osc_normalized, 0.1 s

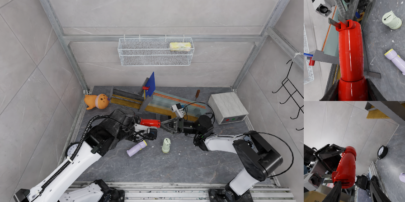R 264 21 256, 5 99 13, 36 10 -93, 47. L 250 127 292, 64 -37 -67, -69 12 -72, 43. Camera -114 72 896, 63 0 -77, -1 -100 0

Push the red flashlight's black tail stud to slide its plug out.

[-0.001, -0.010, 0.000, 0.000, 0.000, 0.000, -0.19, -0.003, -0.002, -0.004, 0.000, 0.000, 0.000, 1.00]
